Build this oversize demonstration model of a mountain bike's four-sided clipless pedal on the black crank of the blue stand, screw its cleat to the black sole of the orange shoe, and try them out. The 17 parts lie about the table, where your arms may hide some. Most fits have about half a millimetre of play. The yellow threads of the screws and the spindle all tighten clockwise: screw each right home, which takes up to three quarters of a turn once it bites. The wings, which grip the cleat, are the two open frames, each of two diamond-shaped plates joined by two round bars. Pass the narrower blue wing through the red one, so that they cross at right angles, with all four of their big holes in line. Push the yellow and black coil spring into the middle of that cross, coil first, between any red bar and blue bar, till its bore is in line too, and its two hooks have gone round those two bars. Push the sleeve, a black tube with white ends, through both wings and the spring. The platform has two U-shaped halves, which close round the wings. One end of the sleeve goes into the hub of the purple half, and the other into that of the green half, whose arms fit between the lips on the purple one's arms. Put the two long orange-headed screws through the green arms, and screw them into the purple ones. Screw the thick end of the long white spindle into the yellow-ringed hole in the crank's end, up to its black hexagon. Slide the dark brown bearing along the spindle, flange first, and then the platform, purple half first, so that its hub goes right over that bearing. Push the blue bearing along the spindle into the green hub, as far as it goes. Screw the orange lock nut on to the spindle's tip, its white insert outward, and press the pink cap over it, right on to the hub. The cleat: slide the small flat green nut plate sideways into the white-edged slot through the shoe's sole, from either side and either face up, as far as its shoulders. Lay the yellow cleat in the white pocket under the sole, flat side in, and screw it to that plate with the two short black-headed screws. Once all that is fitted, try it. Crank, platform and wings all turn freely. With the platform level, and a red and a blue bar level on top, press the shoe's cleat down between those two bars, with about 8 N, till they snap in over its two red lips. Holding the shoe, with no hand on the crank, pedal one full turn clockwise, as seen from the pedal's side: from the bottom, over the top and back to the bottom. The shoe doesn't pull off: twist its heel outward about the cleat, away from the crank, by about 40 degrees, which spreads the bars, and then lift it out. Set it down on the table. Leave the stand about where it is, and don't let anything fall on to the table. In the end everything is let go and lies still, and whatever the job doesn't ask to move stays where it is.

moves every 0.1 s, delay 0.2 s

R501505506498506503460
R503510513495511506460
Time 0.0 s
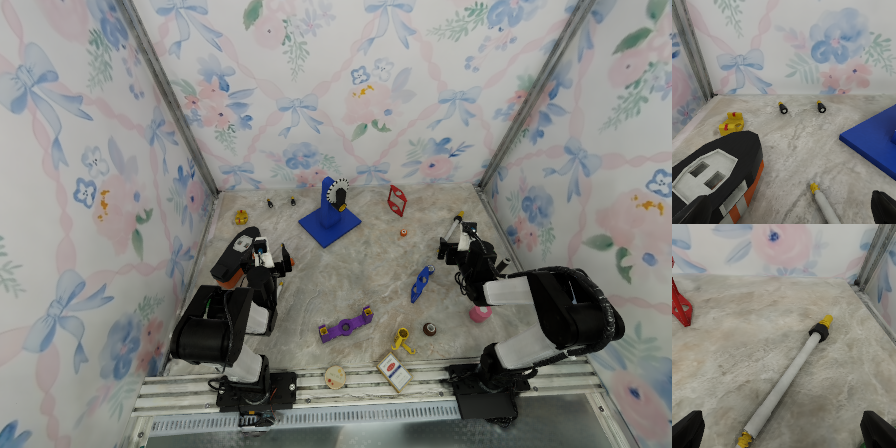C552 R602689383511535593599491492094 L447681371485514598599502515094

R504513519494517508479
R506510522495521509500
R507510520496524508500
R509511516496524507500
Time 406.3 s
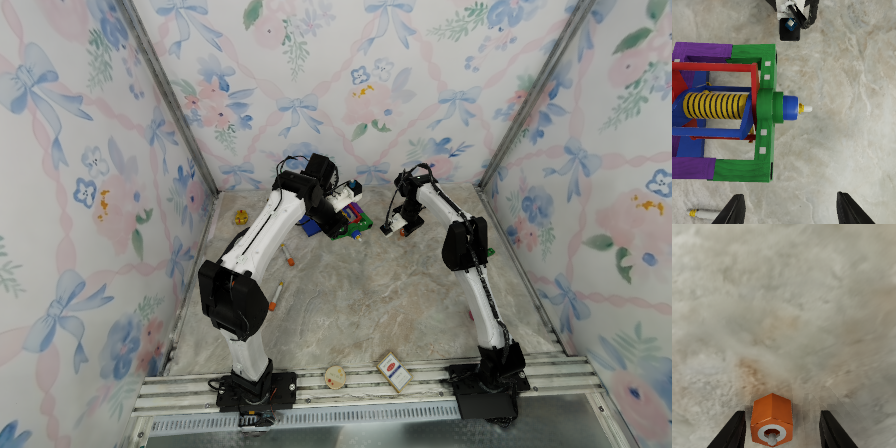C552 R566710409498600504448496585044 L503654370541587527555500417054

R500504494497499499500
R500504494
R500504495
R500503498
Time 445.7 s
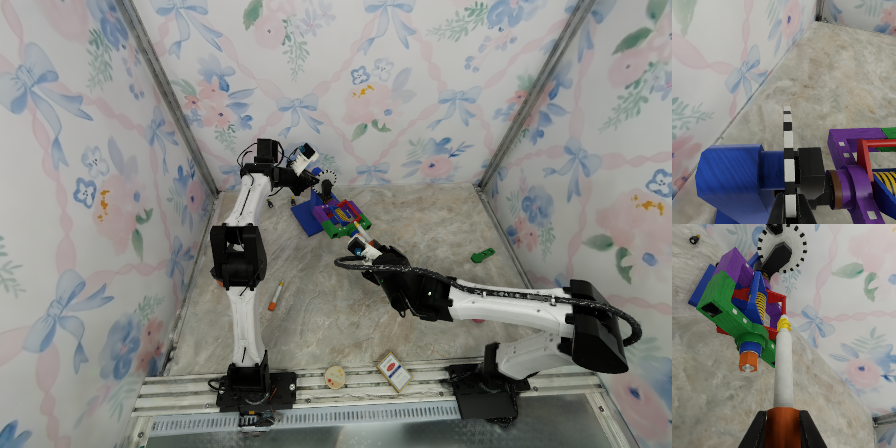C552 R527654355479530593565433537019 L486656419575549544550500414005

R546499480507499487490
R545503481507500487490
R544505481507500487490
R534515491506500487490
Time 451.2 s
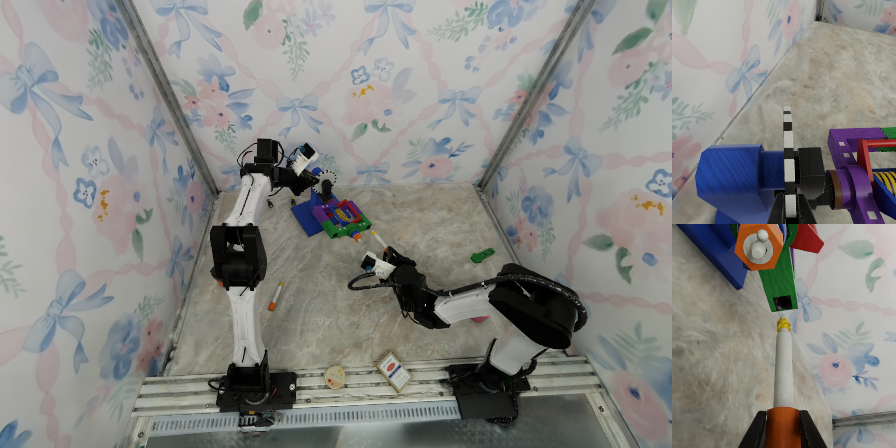C552 R542681368485521597542413525019 L486656419575549544550500414005

hold
hold
hold
R498500504500500500508
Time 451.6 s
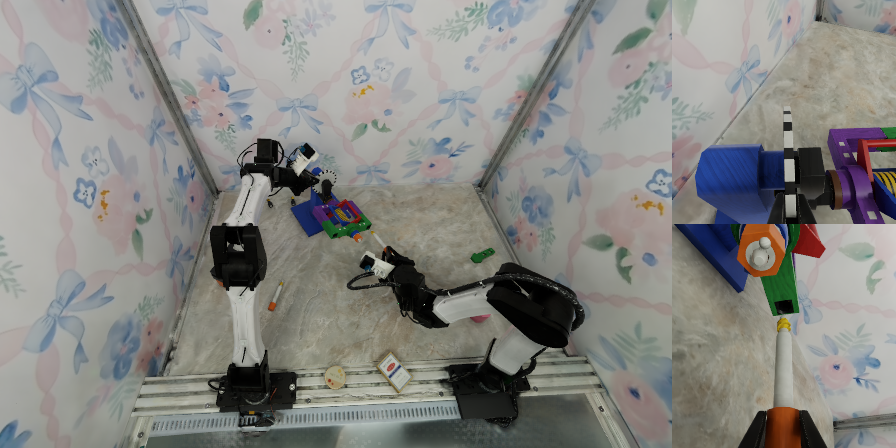C552 R541681369485521597542413525019 L486656419575549544550500414005

R497500507
R495500510
R495500510
R496500506
R497501505
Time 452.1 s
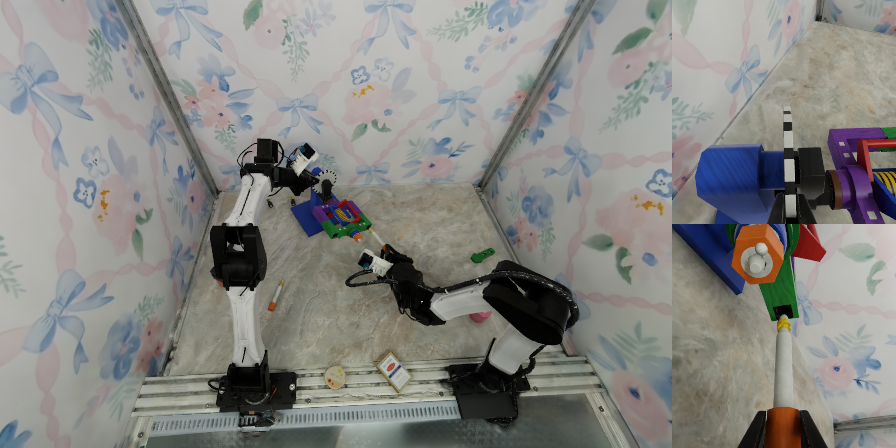C552 R540681371485521597543413525019 L486656419575549544550500414005

R497501505
R497501506
R497501506
R496501506
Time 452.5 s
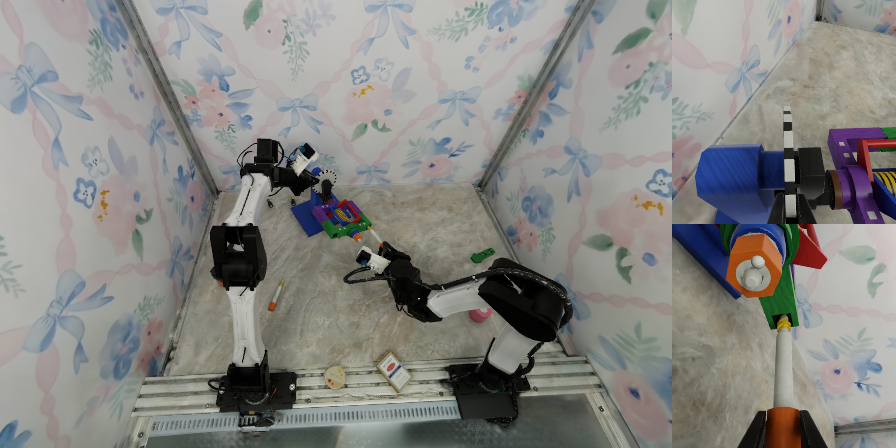C552 R539681373485520597543413525019 L486656419575549544550500414005

R496502506
R498502503
R499503501
R500503500
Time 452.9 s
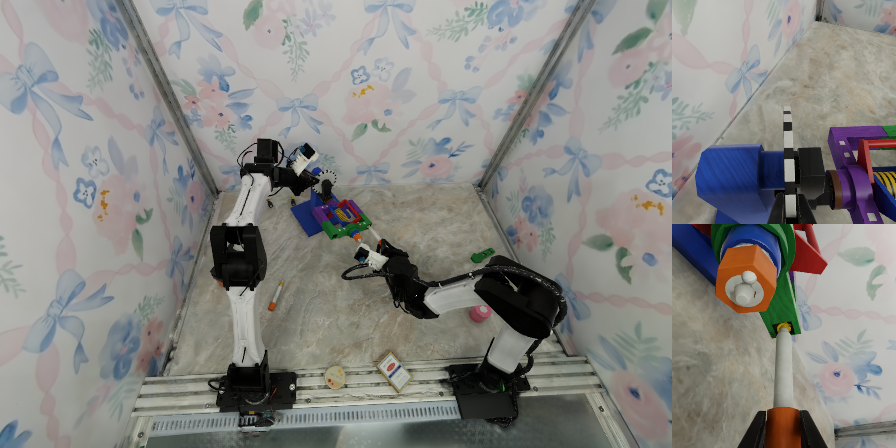C552 R538680375485520597544413524019 L486656419575549544550500414005

R500503500
R500503500
R500503499
R500503499
R501503499
R500503499
R500502499
hold
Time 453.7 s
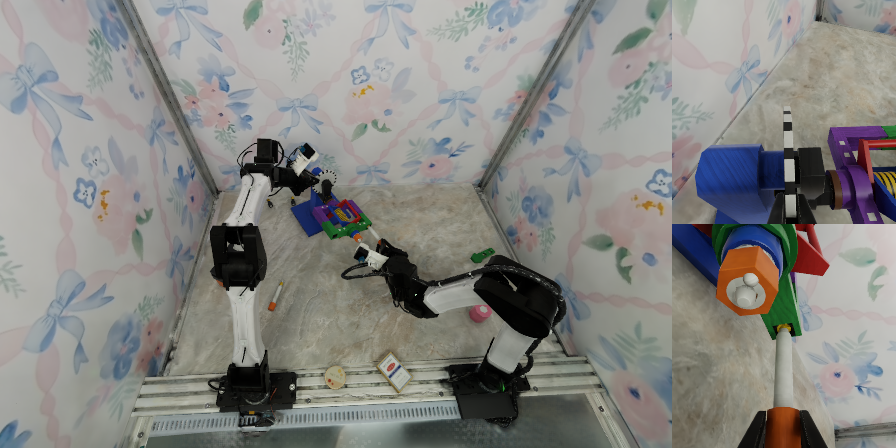C552 R537681375485520597543413525019 L486656419575549544550500414005

hold
hold
hold
hold
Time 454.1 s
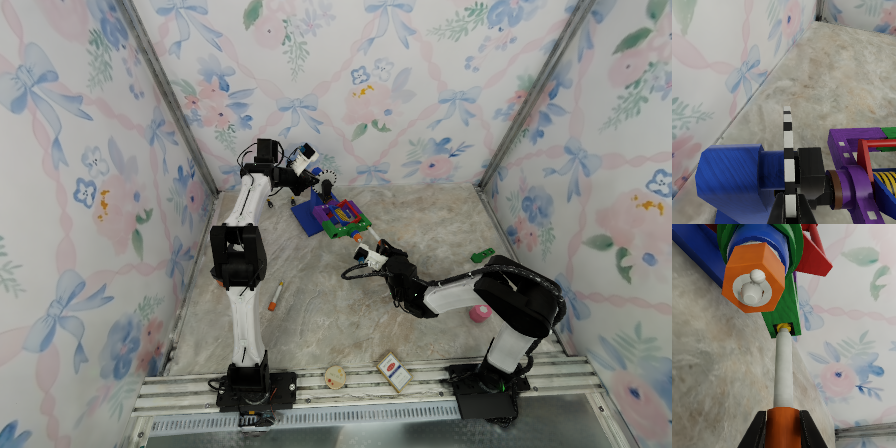C552 R537681375485521597543413526019 L486656419575549544550500414005

R497500505
R495500510
R492499515
R492499517
R492500517
R492501516
R493501515
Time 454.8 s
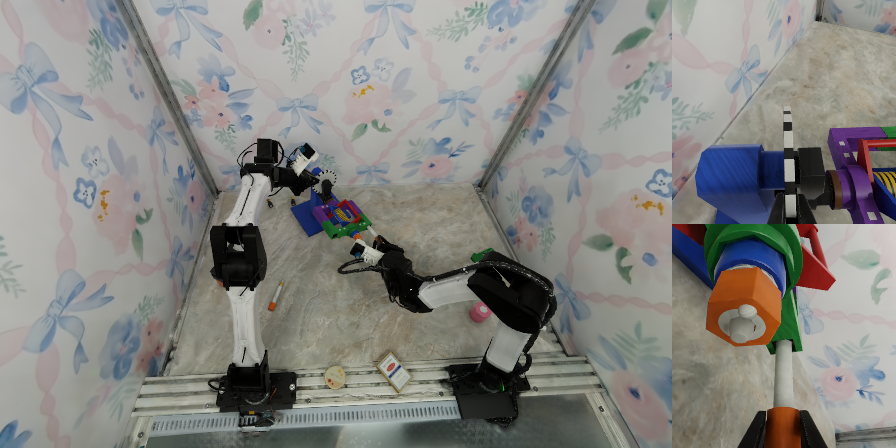C552 R535681380485520597543413525019 L486656419575549544550500414005

R494501513
R495501511
R497501507
R497502506
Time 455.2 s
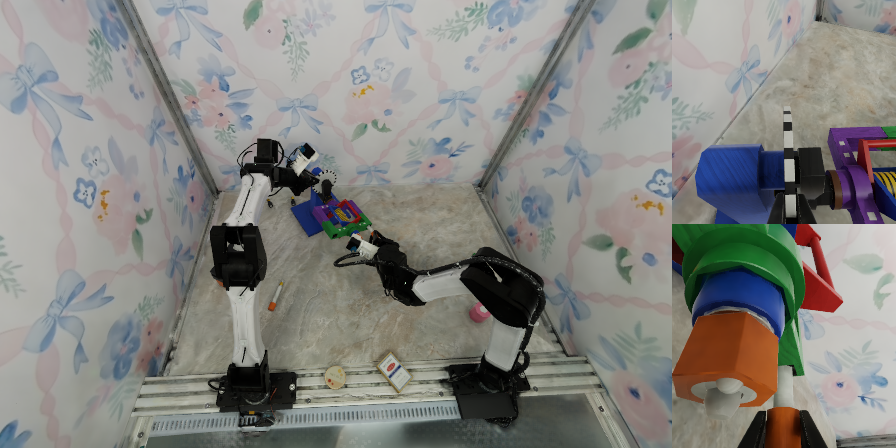C552 R532680384485521597543413525019 L486656419575549544550500414005

R497501507
R496500509
R496500510
R497501507
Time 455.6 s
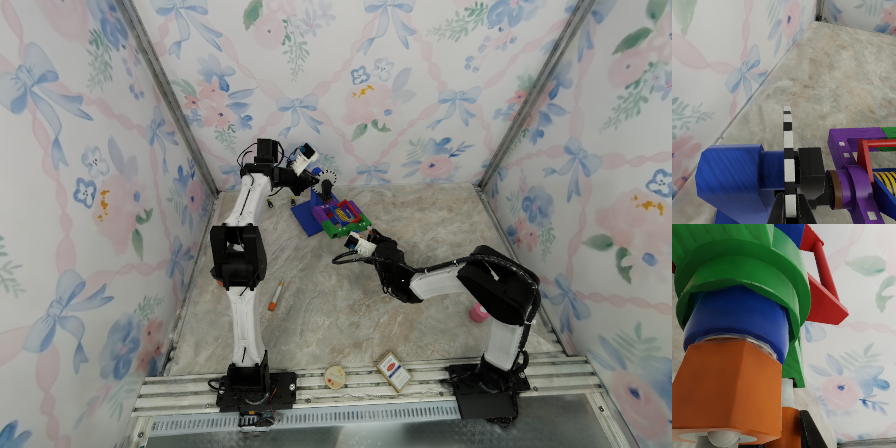C552 R531681386485521597543413525019 L486656419575549544550500414005

R498501504
R499499503
R500499502
R500499502
